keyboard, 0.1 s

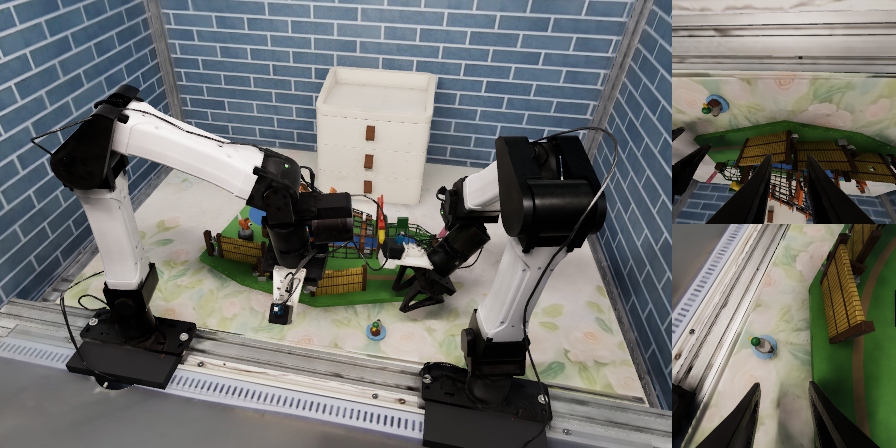R 127 646 606, -63 76 -12, -15 4 99, 49. L -59 594 589, 8 96 25, -98 3 20, 37. Camera 704, 0 62 79, 100 0 0

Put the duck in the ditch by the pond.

R> d10 r14 w11 e6 l2 x20 L> d24 f3 s5 x1
